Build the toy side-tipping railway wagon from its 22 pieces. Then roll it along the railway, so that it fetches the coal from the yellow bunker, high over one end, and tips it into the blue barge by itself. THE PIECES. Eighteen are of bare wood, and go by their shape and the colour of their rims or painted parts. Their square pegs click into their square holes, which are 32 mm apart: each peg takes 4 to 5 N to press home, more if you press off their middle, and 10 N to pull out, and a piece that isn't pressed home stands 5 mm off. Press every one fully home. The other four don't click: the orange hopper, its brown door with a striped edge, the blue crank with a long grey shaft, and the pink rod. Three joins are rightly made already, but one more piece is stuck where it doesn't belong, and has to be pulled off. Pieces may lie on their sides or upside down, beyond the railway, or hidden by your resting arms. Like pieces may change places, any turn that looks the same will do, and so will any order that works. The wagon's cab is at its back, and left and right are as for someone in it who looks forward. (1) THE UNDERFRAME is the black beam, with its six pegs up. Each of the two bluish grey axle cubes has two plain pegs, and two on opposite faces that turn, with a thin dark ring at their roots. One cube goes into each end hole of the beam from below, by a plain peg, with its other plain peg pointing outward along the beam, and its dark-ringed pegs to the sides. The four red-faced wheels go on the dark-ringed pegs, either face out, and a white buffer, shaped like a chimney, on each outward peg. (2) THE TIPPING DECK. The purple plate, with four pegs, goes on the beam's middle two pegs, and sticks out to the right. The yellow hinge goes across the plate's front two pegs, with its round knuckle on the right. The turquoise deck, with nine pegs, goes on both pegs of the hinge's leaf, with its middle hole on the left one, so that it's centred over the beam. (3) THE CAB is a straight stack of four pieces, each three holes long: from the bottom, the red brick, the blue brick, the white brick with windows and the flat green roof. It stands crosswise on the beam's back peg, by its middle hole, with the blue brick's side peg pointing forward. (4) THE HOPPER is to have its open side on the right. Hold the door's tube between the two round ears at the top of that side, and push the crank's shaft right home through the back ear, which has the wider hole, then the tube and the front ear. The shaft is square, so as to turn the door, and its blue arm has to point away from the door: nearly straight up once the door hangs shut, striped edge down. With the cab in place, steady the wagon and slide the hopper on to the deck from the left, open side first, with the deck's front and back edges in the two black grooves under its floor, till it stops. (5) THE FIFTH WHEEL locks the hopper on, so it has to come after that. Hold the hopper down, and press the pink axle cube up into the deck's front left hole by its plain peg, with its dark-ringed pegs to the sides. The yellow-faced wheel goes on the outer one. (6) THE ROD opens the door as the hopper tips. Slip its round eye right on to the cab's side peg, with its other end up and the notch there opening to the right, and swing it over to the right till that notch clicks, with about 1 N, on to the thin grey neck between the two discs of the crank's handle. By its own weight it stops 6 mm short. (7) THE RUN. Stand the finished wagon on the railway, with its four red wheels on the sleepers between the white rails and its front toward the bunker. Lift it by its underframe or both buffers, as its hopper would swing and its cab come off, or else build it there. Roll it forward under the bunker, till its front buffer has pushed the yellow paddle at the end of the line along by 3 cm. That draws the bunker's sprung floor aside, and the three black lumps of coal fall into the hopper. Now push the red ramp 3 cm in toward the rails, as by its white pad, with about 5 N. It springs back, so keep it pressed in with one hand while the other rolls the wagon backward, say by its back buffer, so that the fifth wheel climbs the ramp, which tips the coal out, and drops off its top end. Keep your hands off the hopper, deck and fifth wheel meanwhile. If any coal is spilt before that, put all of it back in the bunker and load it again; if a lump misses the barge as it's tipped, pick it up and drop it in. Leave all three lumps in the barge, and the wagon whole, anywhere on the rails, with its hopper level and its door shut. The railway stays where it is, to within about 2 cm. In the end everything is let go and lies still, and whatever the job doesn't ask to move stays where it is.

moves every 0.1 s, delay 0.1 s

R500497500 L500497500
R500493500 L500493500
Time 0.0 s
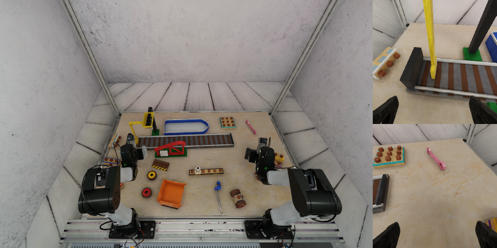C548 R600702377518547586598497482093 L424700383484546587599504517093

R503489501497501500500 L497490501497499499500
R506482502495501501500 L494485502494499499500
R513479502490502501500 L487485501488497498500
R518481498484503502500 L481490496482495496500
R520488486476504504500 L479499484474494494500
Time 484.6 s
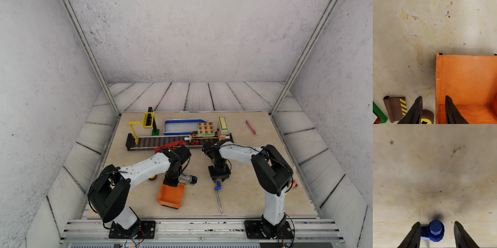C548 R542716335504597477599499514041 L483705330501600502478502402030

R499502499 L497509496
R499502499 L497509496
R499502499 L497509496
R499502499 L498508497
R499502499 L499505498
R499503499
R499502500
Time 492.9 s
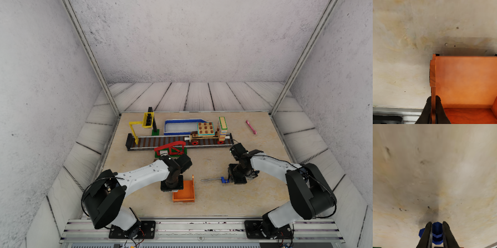C548 R555714335475597499511502401014 L482707322500600499600500504004

R501507498 L499501502
R501507497 L499501502
R501506497 L499501502
R501506497 L499501502
R500506498 L499501502
R501506497 L499501502
R501506497 L499501501
R500506498 L498501501
R500506498 L498501501
R501506498 L498501501
R501506498 L498501501
R501506498 L498501501
R500506497 L498501501
R500506498 L498501501
R500505498 L498501501
R500504498 L498501501
R500504499 L498501501
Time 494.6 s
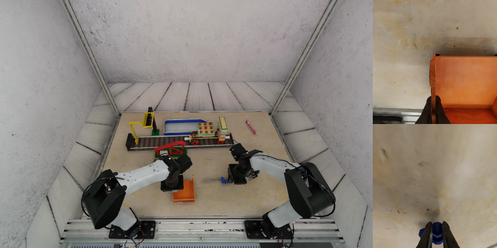C548 R555715335476597499511501401014 L482707322500600499600500504004

R500504498 L498501501
R500504498 L498501500
R500504498 L498501501
R500504498 L498501501
R500504498500500499527 L498501501500500500527
R501504498500500499527 L498501500500500500527
R501503499500500499522 L500500500500500500519
L503498499
L503497498
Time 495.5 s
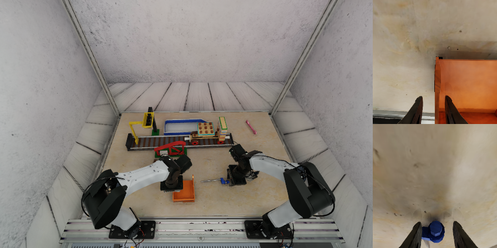C548 R555716334476597498511501401039 L481708323498600501600502504029

L504497498
L504497498498501498500
L504497498498501498500
L504497497498501497500
L504497497498501497500
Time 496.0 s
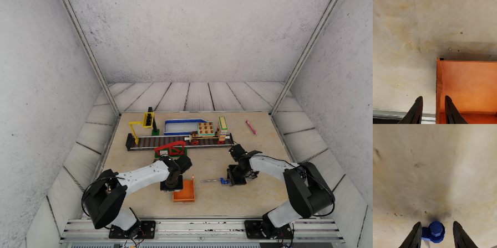C548 R555716334476597498512501401039 L481708323497600502600503505029

L504497497498501497500
L504497497498501497500
L504497497498501497500
L504497497498501497500
L504497497498501498500
L504497497498501497500
L504497497498501498500
L504497497498501498500
L504497497498501498500
L504497498498501498500
L504497498498501498500
L504497498498501498500
L504497498498501498500
L504497498498501498500
L503497498
L502497499
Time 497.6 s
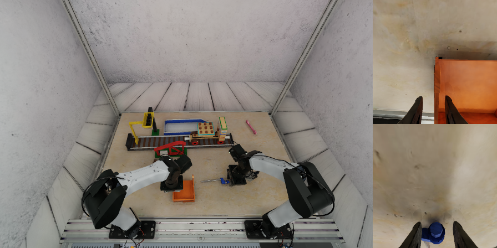C548 R555716334477597498512501401039 L481708322498600501600502505029

L502497500
L502497501
L502497501
L502497501
R501496501 L502494501500500499538
R501493501 L502491501500500499538
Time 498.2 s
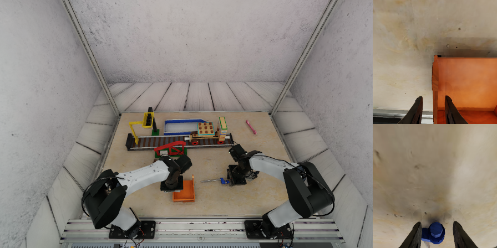C548 R555716334477597498512501401039 L482707322499600500600501504038

R502484501 L501483501500500499520
R504476501 L500477500
R506471500501496501500 L495464500503496499500
R507469498502492501500 L490454499505493499500
R507477496503480503500 L483448502508483500500
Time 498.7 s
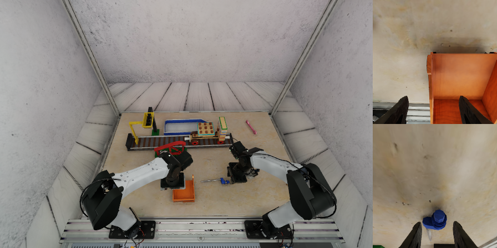C548 R555711336477597499513502401039 L483700323501600501600499504066

R506484494504470505500 L476447506510475502500
R505492493506460507500 L473459515510465506500
R503495494508454510500 L473470522510458510500
R500496496510450512500 L477483532510453512500
R499497496512447513500 L480492539510451514500
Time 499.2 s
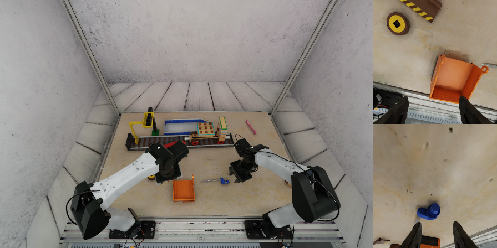C548 R558707335473596496547509412039 L479682328498599513594497535066

R498499496513446514500 L481498543512450515500
R498500495514446515500 L482499545514450515500
R498500495515447516500 L485508546515453515500
R498500495516447516500 L486516547516455516500
R497500494518448517500 L488533543513462516500
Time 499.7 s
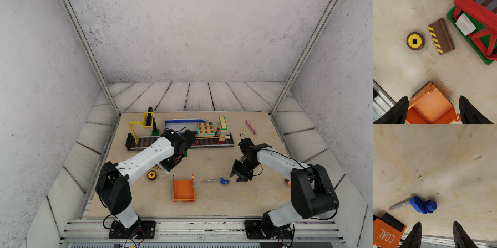C548 R560708335464593492586529457039 L477683345474595516560503580066

R497500494519448517500 L489544539511469516500
R497500493520449518500 L488545530509477513500
R497500493521450519500 L488541525509484509500
R497500493522451519500 L489527518509490505500
R496499494524451520500 L488519511507494504500
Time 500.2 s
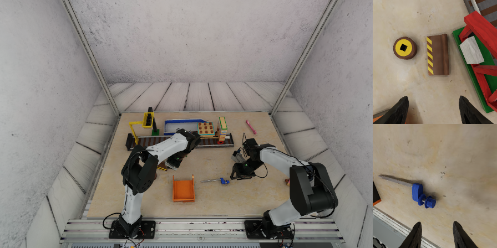C548 R561708336456589489587546519039 L475700356455589511532504595066

R495498495526452520500 L489512506504496504500
R495497495527452520500 L490508504503497504500
R495497495528453520500 L490506502502498504500
R495497496529454521500 L489505501501498505500
R495496496530456521500 L489505500500498505500
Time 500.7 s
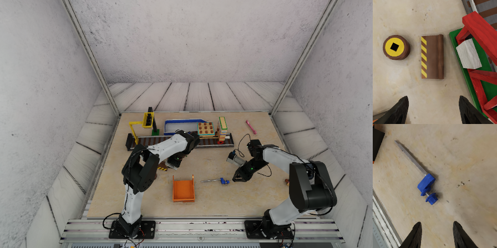C548 R562709336448584487552543573039 L475702358456589514530500596066

R495496496532457521500 L489504500500498505500
R494495496531460520500 L489504500500498505500
R494495497531462520500 L490504500500498505500
R494495497525470517500 L490504500500498505500
R494495497520477515500 L491504499500499504500
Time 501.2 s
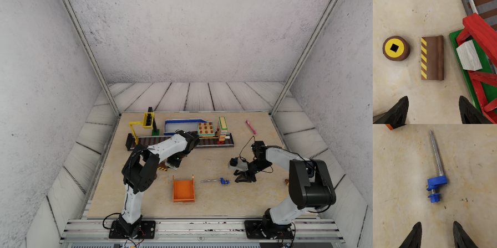C548 R563709337440579488504518598039 L474703359455588514529500596066

R494495496512486511500 L492503499500499504500
R494495495507492509500 L492502499500499504500
R494496495503496508500 L493502499500499503500
R495496494501498507500 L493502498500499503500
R495496495500499507500 L493502498500499503500
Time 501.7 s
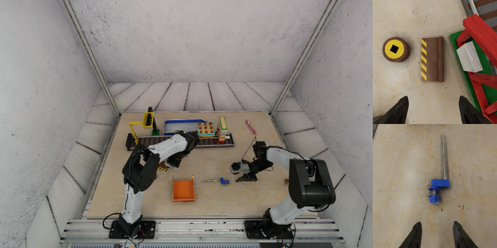C548 R562708338437577489487503599039 L474703359454588514529500596066

R495496495499500506500 L493502498500499503500
R495496495499500506500 L493502498500499503500
R495496495498500506500 L493502499500499503500
R495496495498500506500 L494502499
R495496494498501506500 L496501500
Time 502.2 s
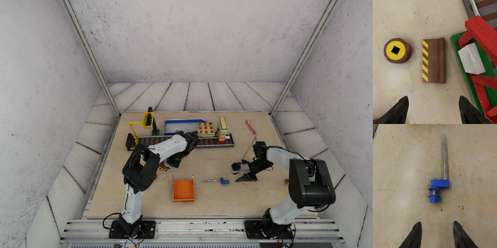C548 R562708338437577489486503599039 L473703359453587514529500596066

R495496495499501506500 L497501500
R495496495499501506500 L498501500
R495496495499501506500 L498501500
R495496495498501506500 L498501500
R495495495498501506500 L498501500
R496496495499500505500 L498501500
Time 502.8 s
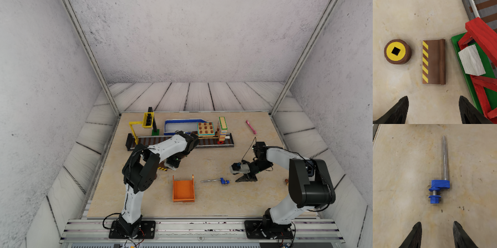C548 R562708338436576489486503599039 L472703359453587514528500596066

R497496495499500505500 L498501500
R497496495499500505500 L498501499
R497497495499500504500 L498501499
R496497495498500504500
R497497495498500504500
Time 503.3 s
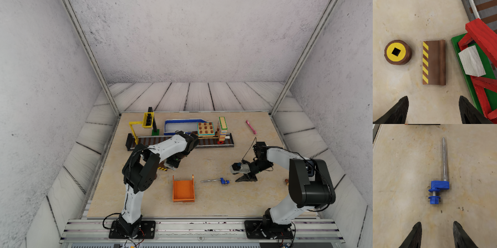C548 R562708338435576489486502599039 L472703359452587514528500596066

R497497495498501504500
R497497495498500504500
R496497495498500504500
R497497495498501504500
R497497495498501504500
R491506494498501504500 L496511501
R486514494498501504500 L492521503
R487513495499501504500 L493519503
R486513498499501504500 L496519506
R487511501500502504500 L499517507
R487511500499502504500 L499517506
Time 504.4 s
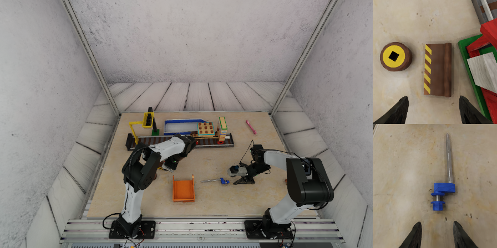C548 R559713336435575489486502599039 L468709358451586512526501597066

R489509499499502504500 L498517506
R491506500499502504500 L499514506
R492504499499502504500 L499512506
R492503498499502504500 L499510505
R492502497499501504500 L500507504
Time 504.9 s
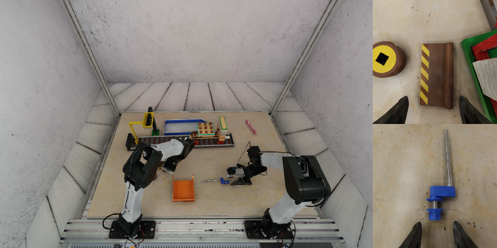C548 R557717337435575490487502599039 L467715359451587512526501597066

R493500497498501504500 L500507504
R494499497498501504500 L500508504
R495499497498501504500 L499509503
R495498496498501503500 L499507502
R495498496498500503500 L501504502
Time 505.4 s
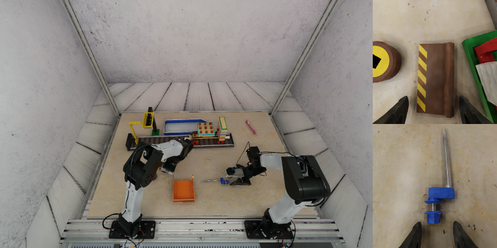C548 R557718337435575491488501599039 L466718360452587513526500597066

R495498495497500503500 L502502502
R496498495498500503500 L502501502
R496498496498500503500 L502501502
R496498496498500503500 L502501502
R496498496498500503500 L502501502
R496498496498500503500 L502502502
R496498496498500503500 L502501502
R496498496498500503500 L502501501
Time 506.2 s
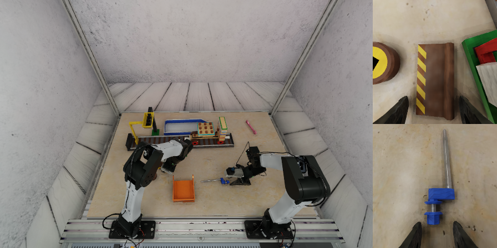C548 R556717337435575491488501599039 L466718360452587513527500596066

R497499496498500503500 L502501501
R498500496 L501501501
R499500496 L501501501
R500500497 L502501501
R500500497 L502502501
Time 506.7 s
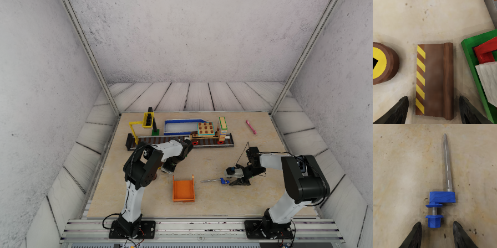C548 R555717337433574491488501599039 L466718360452587513527500596066

R500500497 L502502501
R500500497 L501501501
R500500497 L501501501
R500500497 L502501501
R500500498 L502501501
L502501501
L501502500
L502502501
L501501501
L502501501
L501501501
L501501501
L501501501
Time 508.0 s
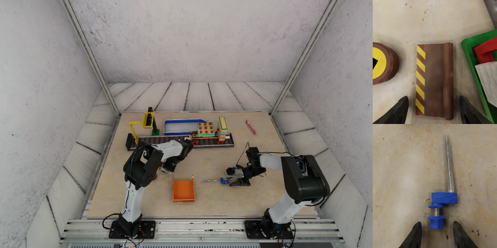C548 R555717336432573490488502599039 L466718360452586514528500596066

R500500500500500500492 L502501501500500499492
R500500500500500500492 L502502501500500499492
R500500500500500500484 L502502500500500499484
R500500500500500500484 L502501500500500499484
R500500500500500500484 L502502500500500499484
R500500500500500500487 L502502500500500499484
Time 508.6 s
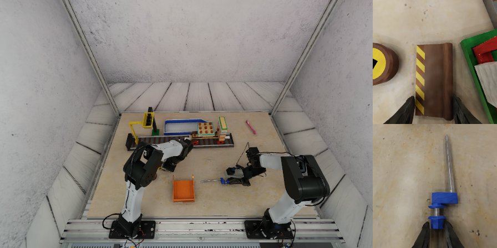C548 R555717336432573490488503599018 L466718360451586514528500596049

R500500500500501500490 L502502500500500499492
R500500500500500500490 L502502500500499499492
R500500500500500500495 L502502500500499499492
R500500500500500500495 L502502500
R500500500500500500495 L502502500
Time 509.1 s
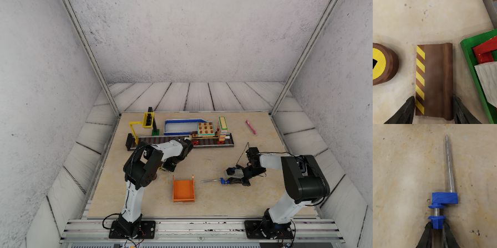C548 R555717336432573490488503599014 L466718360451586514528500596049

L502502500
L502501500
L502501500
L502501500
L502501500
L502501500
R501498500 L502498499
R501495501 L502495499
R500489501 L503487497
R500482502 L504478496
R498473504502501500490 L504468493
R496465505503502500490 L502460492
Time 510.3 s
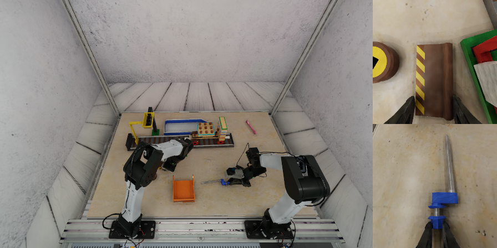C548 R555716334433573487488506599014 L466717360452587513527500596049

R490461502500504501490 L501448487498505498490
R486461498496506502490 L500437483497508496490
R484467495494506502490 L496425475494517492490
R485472495494507502490 L492418467491524490490
R490480499496505502490 L489423460488532489490
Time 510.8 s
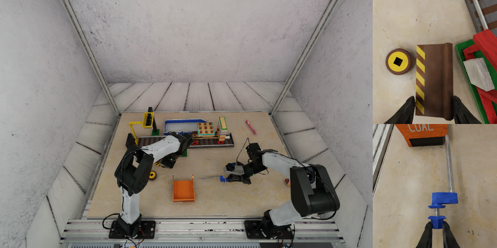C548 R552705333431572488491508599014 L467701357458590514533501594049

R494486503499504502490 L489433456485537489490
R497490505501503501490 L492454460482542490490
R497491506503502501490 L496470465480545491490
R498491506503501501490 L503482472480548490490
R498491506504500501490 L508486477482550489490
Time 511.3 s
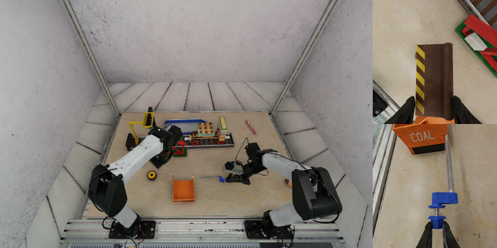C548 R550703332430571487495514599014 L465683345477597511569508572049

R498491506504500501490 L511485480485551486490
R497491507504500501490 L513482481489551484490
R497491507504500501490 L514480482492551482490
R497491507505500501490 L515479482494551480490
R498491507505500501490 L516477483497551479490
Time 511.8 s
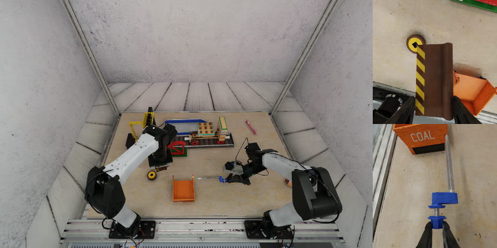C548 R550703332430571487495514599014 L468682339495600497598506521049

R498491507505500501490 L516477484499551477490
R497491507505500501490 L516475484502551476490
R497491507505500501490 L517473485504551475490
R497491507505500501490 L518472485508550474490
R498491507505500501490 L518470486510550472490
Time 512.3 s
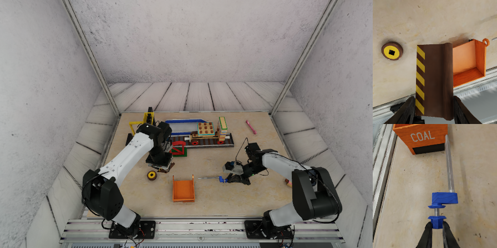C548 R550703332430571487495514599014 L473678335515598488592482466049

R498491507505500501490 L519472488512549471490
R498492507504500501490 L520474490513548471490
R498493507504500501490 L524489499512547470490
R498493506504500501490 L527503508511546469490
R498493506503500501490 L529525517508542470490
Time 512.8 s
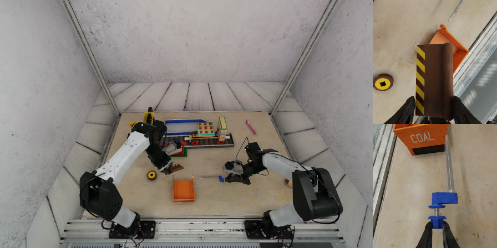C548 R550702332430571487495513599014 L478675333534592480553464424049

R498494506503500501490 L529542522506538471490
R498493506503500501490 L524543517506530474490
R498494505503500501490 L519537513507522477490
R498494505503500501490 L515519508509514482490
R498494505503500501490 L513507505508508486490
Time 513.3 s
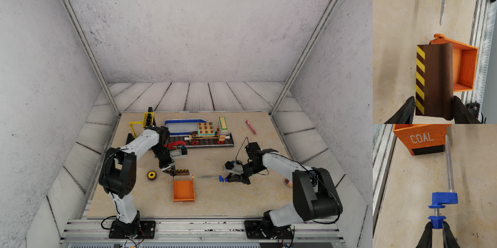C548 R550702332430571487495513599014 L484695339544582464513454412049

R498494505503500501490 L510498503507504489490
R498494505503500501490 L509494501504503491490
R498495505503500501490 L508492499503502492490
R499496504 L507491498502501492490
R499498502 L507491497501501493490
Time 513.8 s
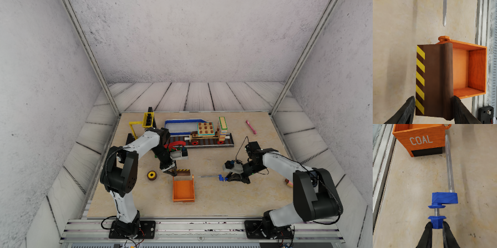C548 R550701333430570488495511599014 L485698340547582466507458409049

R500499502 L506491497501501493490
R500499502 L506490497501501493490
R500499502 L506490497501501494490
R500499502 L506490497501501494490
R500499502 L506490497501501494490
R500499502 L506490497501501494490
L506490497501501494490
L506490497501501494490
L505491497501501494490
L504492497501500496490
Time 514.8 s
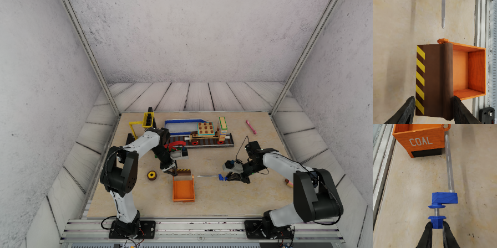C548 R550700333430570489495511599014 L486697340549580466505458409049

L502493498501500497490
L501494498
L501494499
L500494499
L500494499
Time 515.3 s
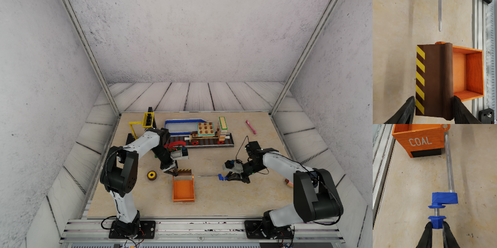C548 R550700333430570489495510599014 L487697340551579465504458409049

L500494499
L500494499
L500494499
L500495499
L500497499
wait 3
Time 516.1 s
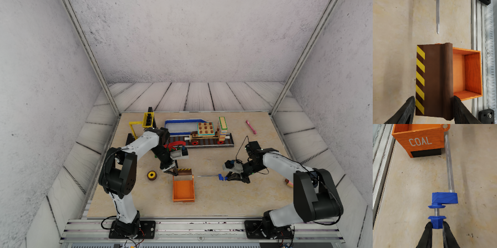C548 R550700333430570489495510599014 L487695340552579467504459409049

hold
R498500500 L500503499499500503490
R496500499 L501506498499500506490
R496500499 L501506498499500506490
R495500499498500500490 L499509500499500509490
R495501499 L499512500499500511490
R495502499 L499512501499500510490
R496502499 L499511502499500508490
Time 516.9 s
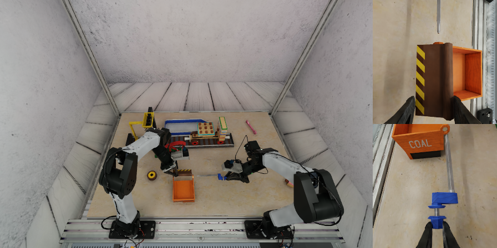C548 R548700334429570490495509599014 L487696339548581466506458409049

R498503499 L499509503500500507490
R498503499 L499509503500500506490
R499503499 L500508503500500505490
R499503498 L500508503500500505490
R499503498 L500508503500501504490
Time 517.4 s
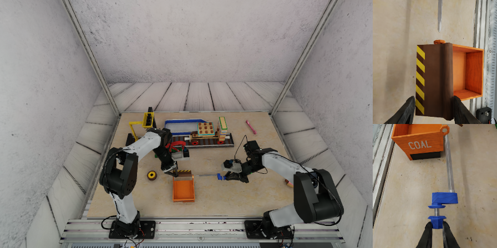C548 R548700334429570490495510599014 L487697339546582466507458409049

R499503498 L500507503500501504490
R499503498 L500507503500501504490
R499503498 L500507503500501504490
R499503498 L500507503500501504490
R499503498 L500507503500501504490
R499503498 L501506503500500504490
R499503499 L501504503
R500502499 L501502503
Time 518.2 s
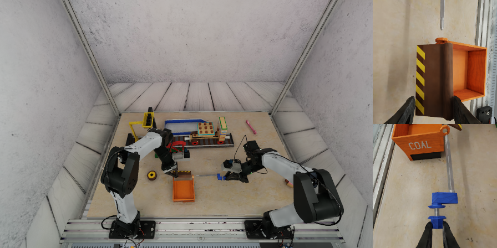C548 R548700334429570489495510599014 L487698338543583465508458410049

R500502499 L500500503
R500502499 L500500503
R500502499 L501500503
R500502499 L501500503
R500502499 L501500503
R500502499 L501500503
R500502499 L501500503
L501500502
hold
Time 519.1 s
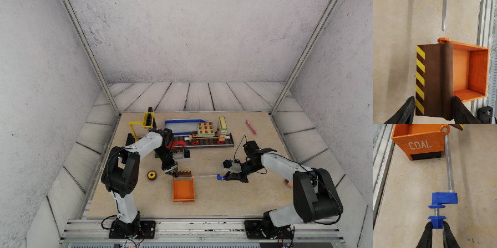C548 R548700334429570489495511599014 L487699339543584466508459409049

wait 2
R498500498
R496501497 L501500499
R496501498 L503500500
R498501498 L506500500
L505500500
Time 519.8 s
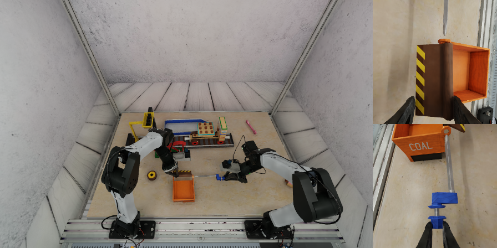C548 R546700334429570488495511599014 L487699339543584466509459409049

R501501498 L503500500
R501501498
R501501498
R501501497
R501501498
R501501498
R501501498
R501501498
R501501497
R501501498
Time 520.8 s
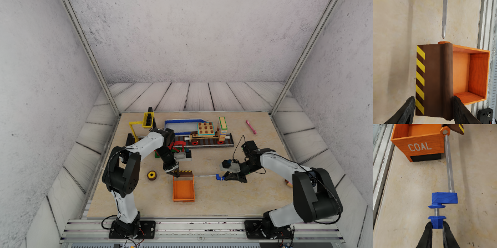C548 R546700334429570488495511599014 L488699339542584466509459409049

hold
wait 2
R501499499 L500502501501501498490
R502499499500502500490 L499503502502501497490
R502499499 L499505502502501495490
R502498500 L499507500501501494490
